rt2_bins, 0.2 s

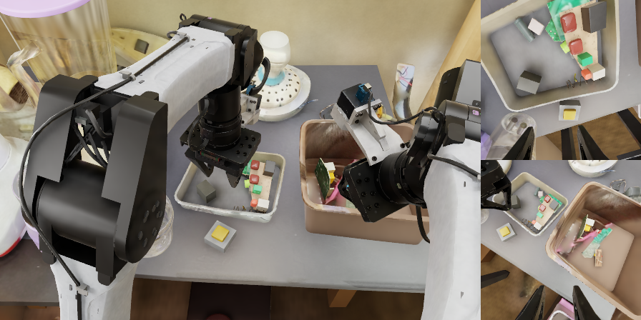R 271 -180 192, 49 26 -83, 45 -89 -1, 29. L 355 -2 106, -4 1 -100, -47 -88 1, 44. Camera -57 -20 665, 62 -2 -78, -3 -100 0

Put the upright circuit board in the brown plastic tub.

0 128 128 128 128 128 128 175 135 113 118 130 128 154 122
